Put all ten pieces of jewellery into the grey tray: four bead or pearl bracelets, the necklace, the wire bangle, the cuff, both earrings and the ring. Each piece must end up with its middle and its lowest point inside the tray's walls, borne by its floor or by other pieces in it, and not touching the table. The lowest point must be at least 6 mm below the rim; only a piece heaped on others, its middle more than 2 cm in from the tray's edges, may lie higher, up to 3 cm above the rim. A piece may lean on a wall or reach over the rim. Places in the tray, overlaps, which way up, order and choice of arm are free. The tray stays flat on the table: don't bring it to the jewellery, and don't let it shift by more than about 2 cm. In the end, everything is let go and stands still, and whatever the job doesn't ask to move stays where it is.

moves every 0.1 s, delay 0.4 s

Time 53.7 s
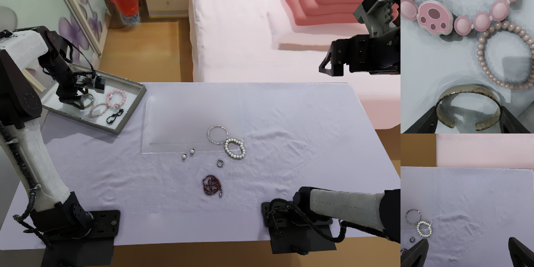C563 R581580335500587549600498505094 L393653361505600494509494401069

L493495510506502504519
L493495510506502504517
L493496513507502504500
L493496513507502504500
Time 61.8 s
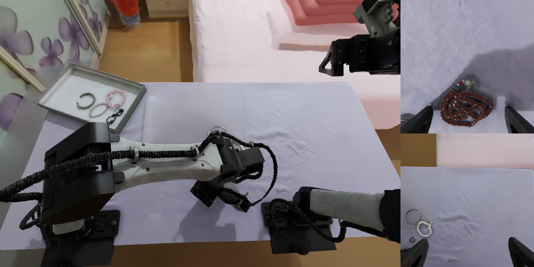C563 R581580335500587549600498505094 L512654282500600500436500423083

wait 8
L499501500500500501460
L499501500500500501460
L498501499499500501460
L498501499499500501460
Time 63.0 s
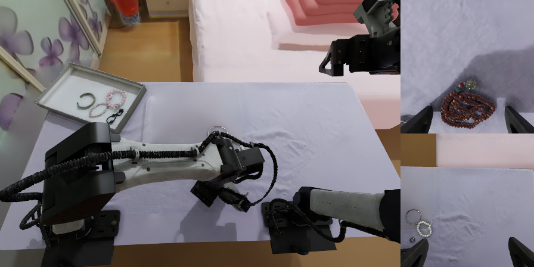C563 R581580335500587549600498505094 L512654282500600500436500423082

L498501499499500501460
L498501499499500501460
L498501499
L498501499
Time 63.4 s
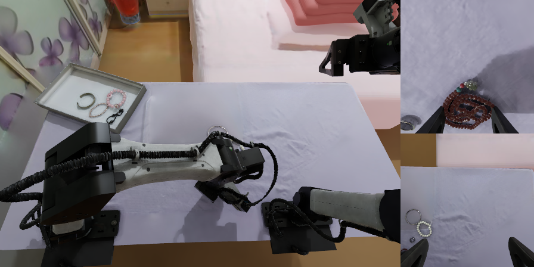C563 R581580335500587549600498505094 L513655282501600501436501423052

L498501499
L498501499
L498501499
L498501499
L498501499
L498501499
L498501499
L498501499
L498501499
L498501499
L498501498
L494488497499500503490
L489476496498500505490
L484456503499499504490
L486436513
L480436533504497494490
L469440551506494489490
L452452561508490489490
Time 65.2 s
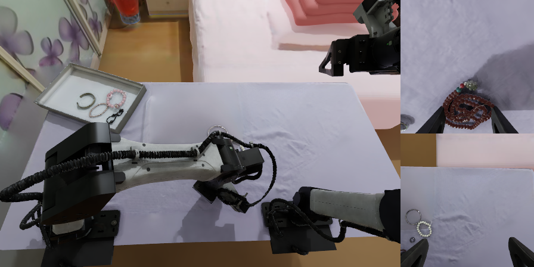C563 R581580335500587549600498505094 L510654281496600498436496423052

L445464562508488491490
L445474559509486493490
L448477560511484493490
L449477563513482492490
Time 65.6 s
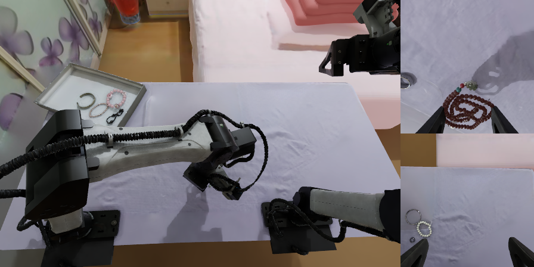C563 R581580335500587549600498505094 L501644289494600496441493419052

L450475567515480492490
L450475570517479492490
L449476570518478494490
L447477570518477495490
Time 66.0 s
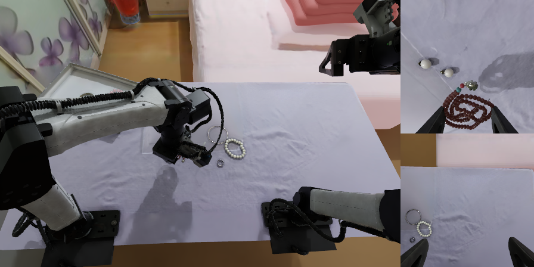C563 R581580335500587549600498505094 L479642305494600493459491409052

L445476571519477497490
L444476574519478498490
L444477578519478499490
L442480577517480500490
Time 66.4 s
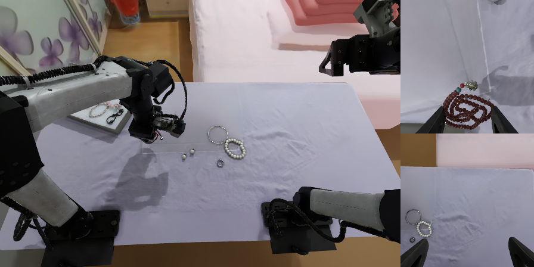C563 R581580335500587549600498505094 L460641321498600493485493401052

L440481575516481502490
L439479574515484502490
L438478571513487503490
L439479566511491503490
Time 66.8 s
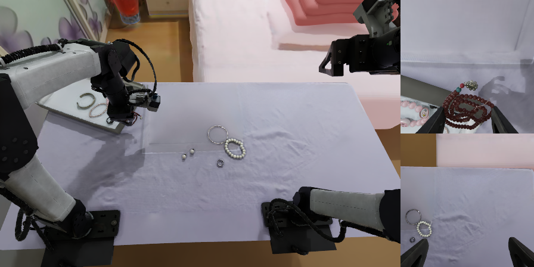C563 R581580335500587549600498505094 L441641338502600498512498401052

L441482560510494503490
L451491549509498504490
L461498541509500504490
L476502526507501503490
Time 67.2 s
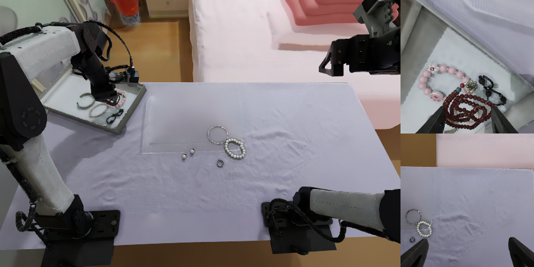C563 R581580335500587549600498505094 L423641359502600505531504405052

L485502518506502503490
L490494516508501503490
L491490518510501503490
L491489518510500503490
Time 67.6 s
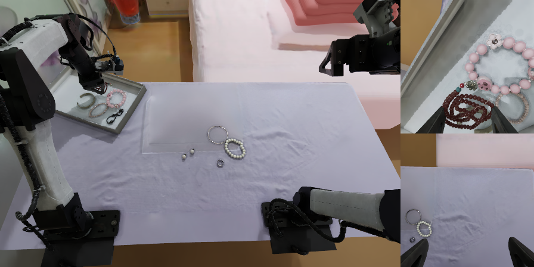C563 R581580335500587549600498505094 L409646372502600507536506407052

L491489519510500503490
L491488519511499503490
L491488519510499503490
L491488518510499503490
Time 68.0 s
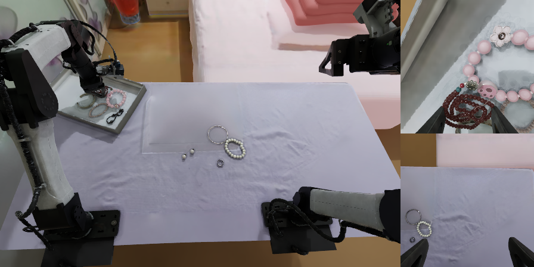C563 R581580335500587549600498505094 L408650371502600504534503406052

L491487518510499504490
L491487518510499504522
L491487518510499504522
L491487518510499503520
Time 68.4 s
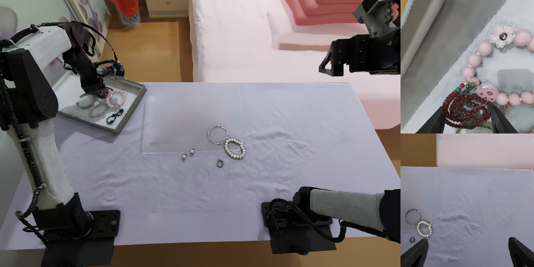C563 R581580335500587549600498505094 L408651371502600505534504406052

L491485519510499504500
L491485517509499503500
L492485513508499503500
L493486510506499503500
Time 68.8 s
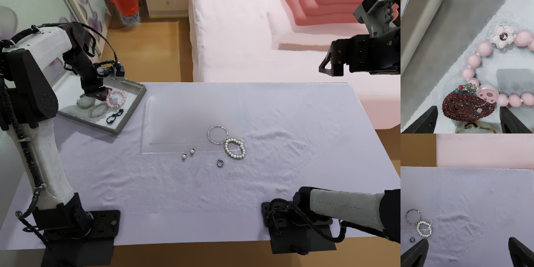C563 R581580335500587549600498505094 L408652371502600505534504406072

L495486507505500503500
L497487505504500502500
L498487504503500502500
L499488503
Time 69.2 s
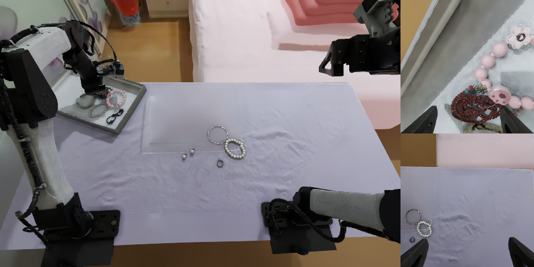C563 R581580335500587549600498505094 L407652374501600510535508407072

L499491502
L500495500
L501499499
L501501499
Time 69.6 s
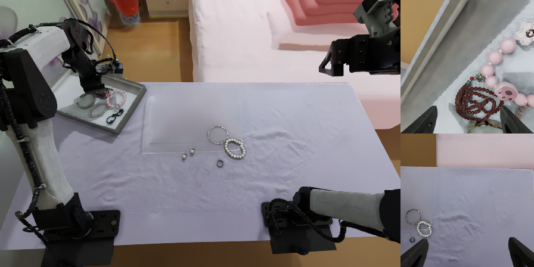C563 R581580335500587549600498505094 L406650376499599512535511407072

L501502498
L501502498
L501502498
L501502498
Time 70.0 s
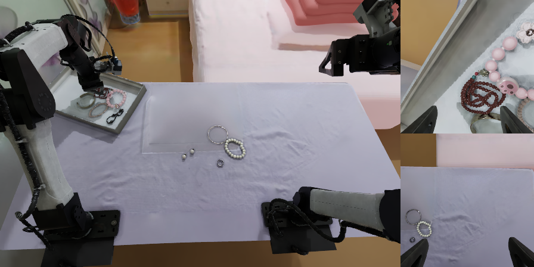C563 R581580335500587549600498505094 L405648376499599514535514407072

L501502498
L501502498
L501502498
L501502499
L503490495498500499500
L505479492497500499500
L521467484498501499500
L536461477500502500500
L555469464499503500500
L569483455498504499500
L571500450495505499496
L567509452494504500500
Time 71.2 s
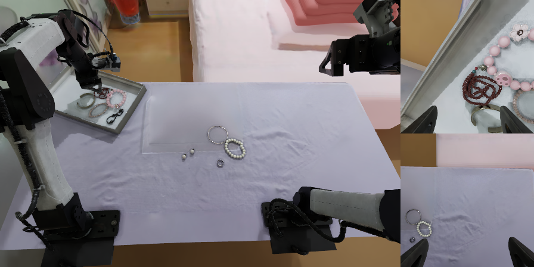C563 R581580335500587549600498505094 L407642376499599515534514407072

L564509456496505501493
L563506458497505501500
L564503458498507501494
L564502458498507500500
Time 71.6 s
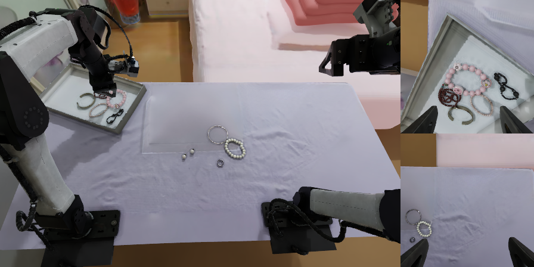C563 R581580335500587549600498505094 L429634361500599512524512404070

L563504457497507501493
L562505455496507501495
L561506453495507502493
L559506450494507503500
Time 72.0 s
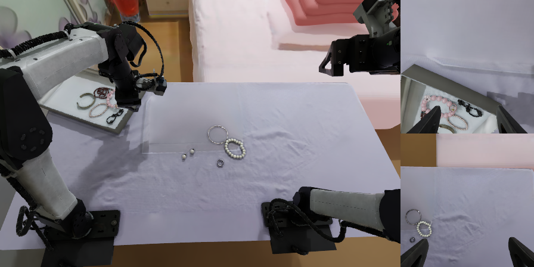C563 R581580335500587549600498505094 L451635346500600508510508401063

L558506450493507503494
L559506452493506504500
L560510453492505504495
L559515451491504506500
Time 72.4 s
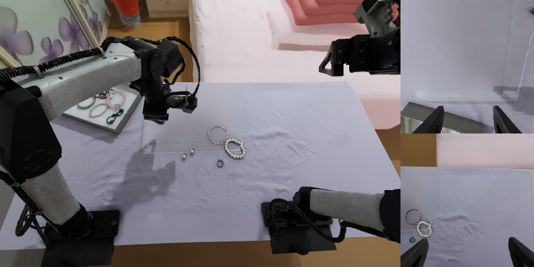C563 R581580335500587549600498505094 L474634333502600507495508400055

L556518452492502506500
L554518455492500505500
L545524462493497504500
L538530469494496504500
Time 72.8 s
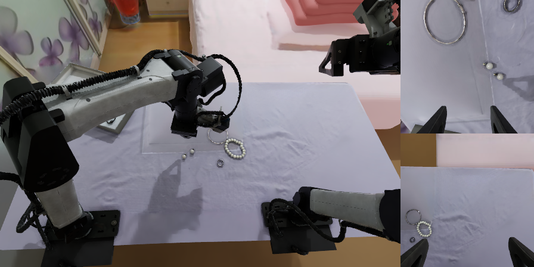C563 R581580335500587549600498505094 L496632319504600507481507402050

L520536477493495505500
L509538483493495506500
L501531489494495505500
L500525491495496504500
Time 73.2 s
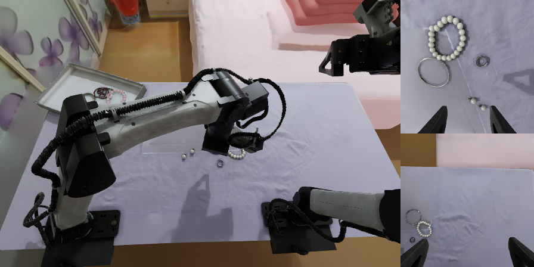C563 R581580335500587549600498505094 L516633307505600506475507404049

L500523493495496503500
L500523494495497503500
L499523494495497503500
L500523494495497503500
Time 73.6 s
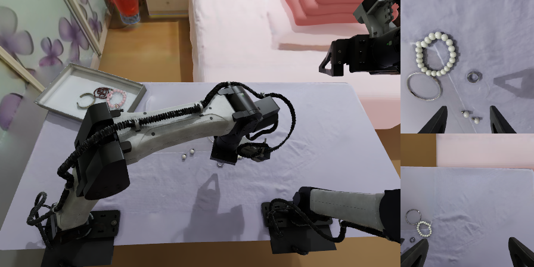C563 R581580335500587549600498505094 L520638303502600505476505403049

L500521494496498503500
L501514496497498502500
L501506498
L502499499
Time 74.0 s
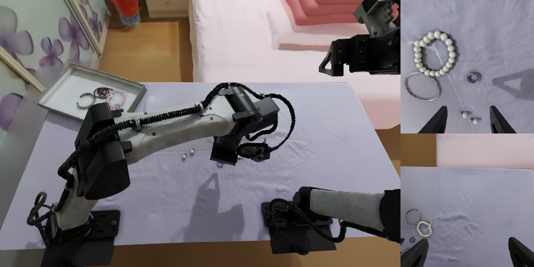C563 R581580335500587549600498505094 L520639303501600504477504403049

L501498500
L501498500
hold
hold
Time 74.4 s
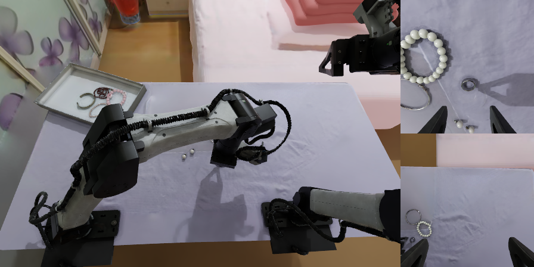C563 R581580335500587549600498505094 L519644301498600500480500402049

L501498500
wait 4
L503505501501501498500
L505513503501501497500
L504522502
L501529500
L499527499500501500500
L499524500
L499518499500501501500
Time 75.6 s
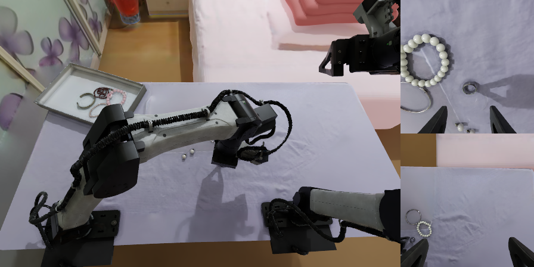C563 R581580335500587549600498505094 L520645302500600501480501402049

L497516499
L497512499
L496510499
L496509499
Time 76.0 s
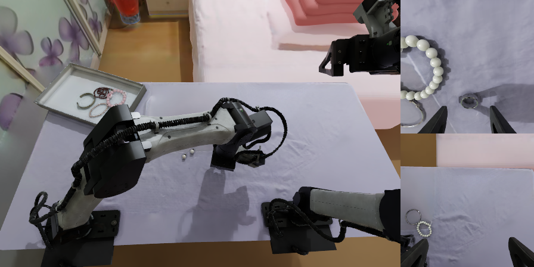C563 R581580335500587549600498505094 L520651302501600501480501402049

L495509499
L495509499
L495509498
L496507499
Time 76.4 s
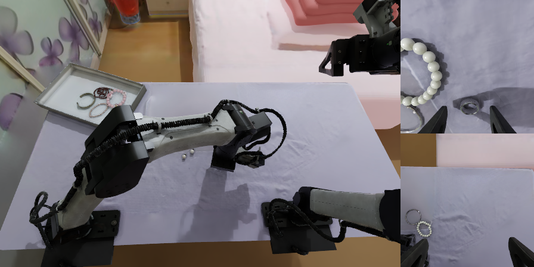C563 R581580335500587549600498505094 L521653302501600501479501402049

L498504500
hold
hold
hold
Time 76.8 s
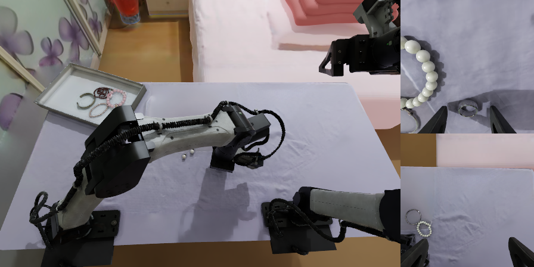C563 R581580335500587549600498505094 L520654301500600501479501402049

L499501500500500500460
L499501500500500500460
L498501499499500501470
L498501499499500501480
L498501499499500501480
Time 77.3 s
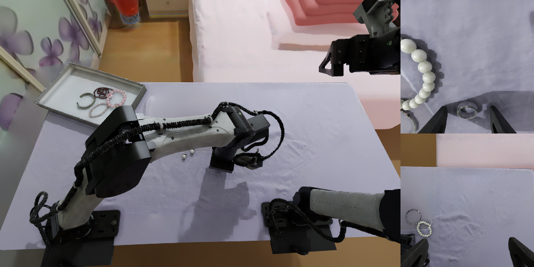C563 R581580335500587549600498505094 L520655301500600501479501402040

L498501499499500501480
L498501499
L498501499
L498501499
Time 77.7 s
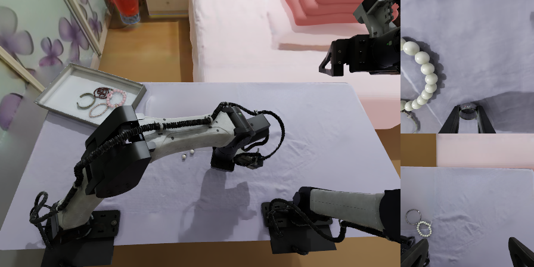C563 R581580335500587549600498505094 L520655301501600501479501402021

L498501499
L498501499
L498501499
L498501499
L498501499
L498501499
L498501499
L498501499
L498501499
L498501499
L494488496498500503490
L490476494497500505490
L485455502499500503490
L484436512
L471438530505500496490
L457444547508500492490
L440455556511500493490
L436464559514501493490
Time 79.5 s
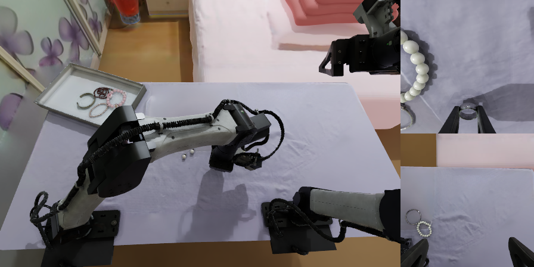C563 R581580335500587549600498505094 L517652300495600498478497402021

L441471561518503493490
L444475563521504494490
L445475566523504494490
L443473569525504495490
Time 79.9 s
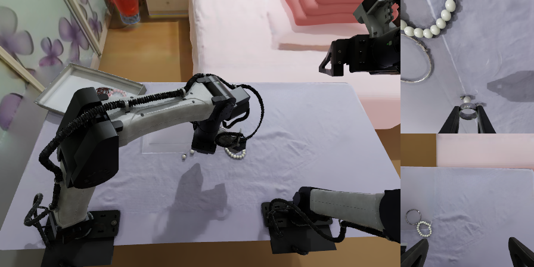C563 R581580335500587549600498505094 L502643311494600497481496402021

L441472569526504496490
L439472570526504497490
L438472568526505498490
L437472568525505499490
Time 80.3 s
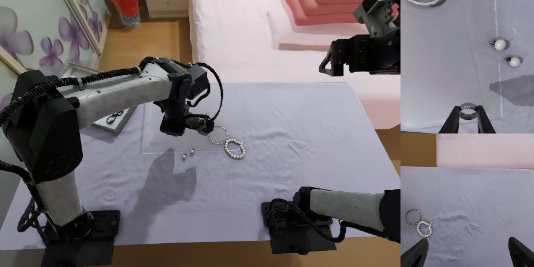C563 R581580335500587549600498505094 L480642326496600502482502402021

L436471566523505500490
L435470566522505501490
L438473564520504502490
L442475564518504502490
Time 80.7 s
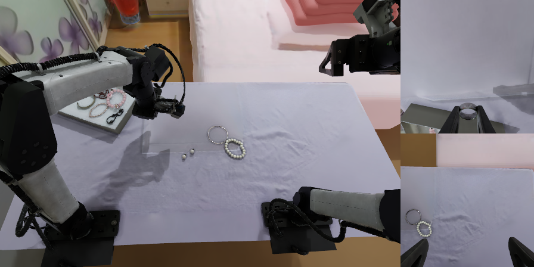C563 R581580335500587549600498505094 L459643342497599513482512402021

L455486560516504501490
L465497552514504500490
L480503536512504500490
L491503527511504499490
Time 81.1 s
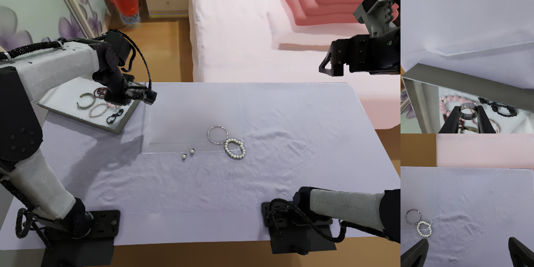C563 R581580335500587549600498505094 L437642356497598522482521404021

L497495523512503499490
L498494519511501499490
L497494517509500500490
L497493516509499500490
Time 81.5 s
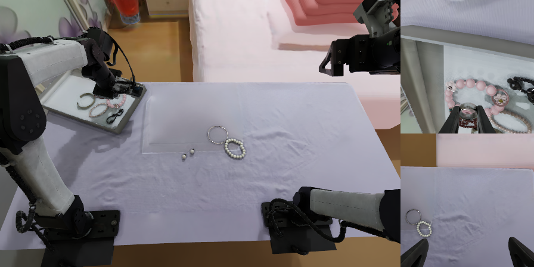C563 R581580335500587549600498505094 L425647365496597524479522405021

L496491515509499500490
L496489515509498500490
L497488515509498500490
L496488515509498500490
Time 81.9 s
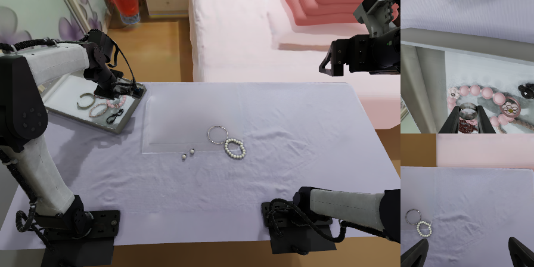C563 R581580335500587549600498505094 L426650367498597526477524406021

L496488514508498500519
L496489513508498500519
L496488513508498500517
L496488514508498500500
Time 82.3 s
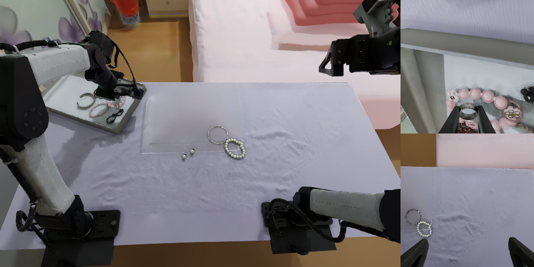C563 R581580335500587549600498505094 L426651367498597526476525406021

L496488513508498500500
L496487514508498500500
L497488512508498500500
L497489509506499500500
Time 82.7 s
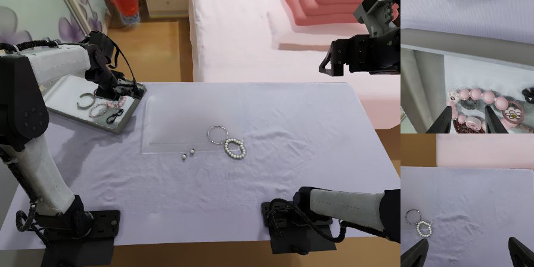C563 R581580335500587549600498505094 L426651367498597526476525406038

L498490506505499500500
L499490504503499500500
L499490502
L500491501
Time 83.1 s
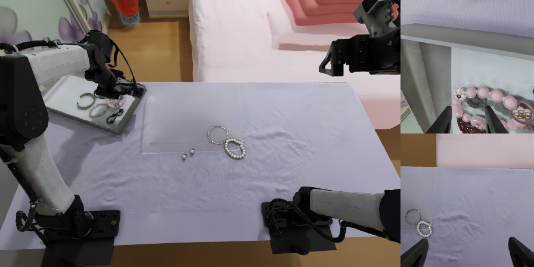C563 R581580335500587549600498505094 L425650369498596529477528407038

L500491501
L500493501
L500496500
hold
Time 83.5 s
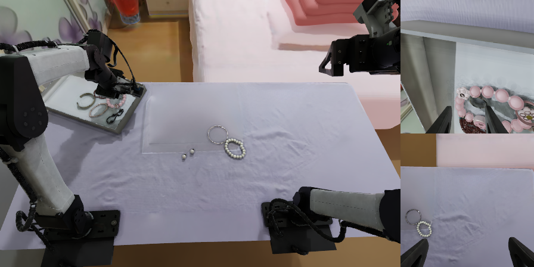C563 R581580335500587549600498505094 L425650370498595531477530407038

hold
hold
L501488494498500500500
L503476489496500501500
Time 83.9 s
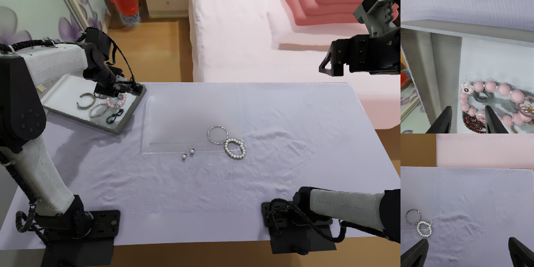C563 R581580335500587549600498505094 L425648371498594533478532408038

L519466474496497500500
L535460462496494500500
L550473444493487499500
L559493431488481498500
L556512422482472497500
L550518422480465498500
L548514425481460497500
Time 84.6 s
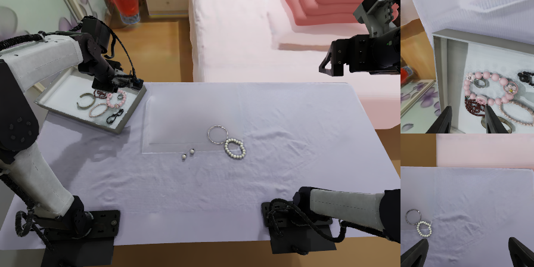C563 R581580335500587549600498505094 L431636366498594535482534408038

L548509427483458497500
L549506428484458497500
L550505429485458497500
L553505432486462496500
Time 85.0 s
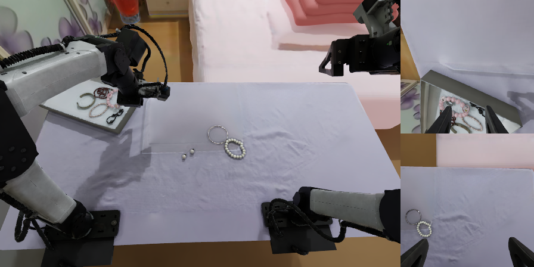C563 R581580335500587549600498505094 L453634346498597523502523403038

L555505436488466495500
L549511447490474495500
L542518456492480496500
L525526469492486500500
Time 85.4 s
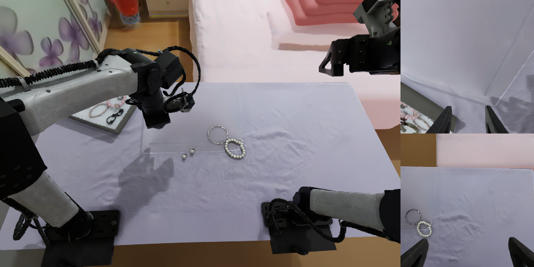C563 R581580335500587549600498505094 L471635326496599512536512408038

L513534478493490502500
L504533487493494503500
L501528491494497504500
L502520494496499502500
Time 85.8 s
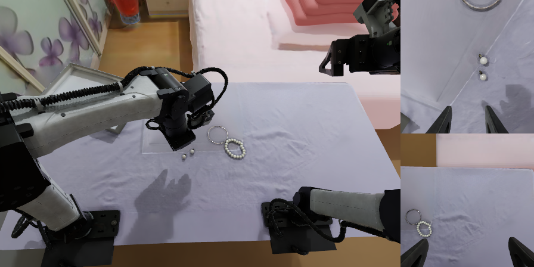C563 R581580335500587549600498505094 L487635310501600506555505417038

L502518495496500502500
L501518495496500502500
L501517494496500503500
L500516494496500503500
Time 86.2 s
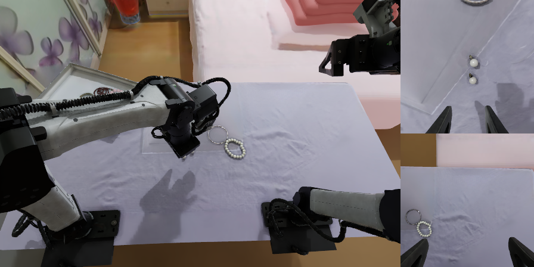C563 R581580335500587549600498505094 L488639307500600504561503421038

L500511495497501502500
L501504497
L501500498
hold
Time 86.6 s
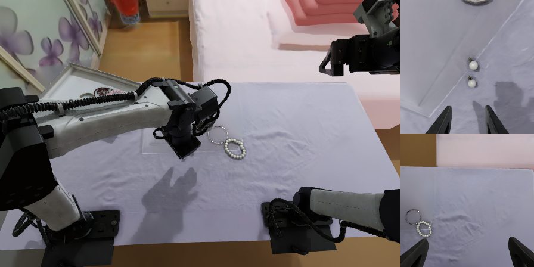C563 R581580335500587549600498505094 L488642307499600502562502421038

hold
hold
hold
L502507502501500499500
